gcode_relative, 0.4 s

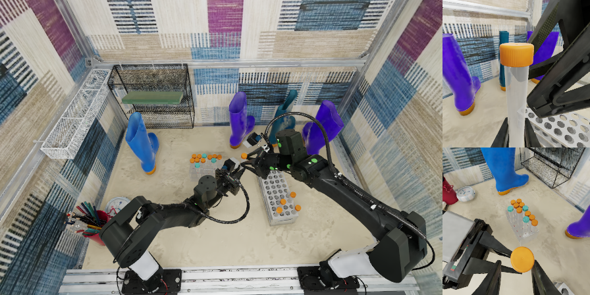R 327 -31 257, 42 74 -53, 86 -50 -3, 34. L 333 -17 201, 70 -71 -3, -71 -71 0, 14. Camera -114 60 889, 62 0 -78, -2 -100 -1

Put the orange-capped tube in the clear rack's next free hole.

T1 G91 G1 X-0.5 Y0.3 Z-27.0 A4.3 B-1.9 C-0.3 S34.6
T2 G91 G1 X0.0 Y0.0 Z0.0 A0.0 B0.0 C0.0 S7.0
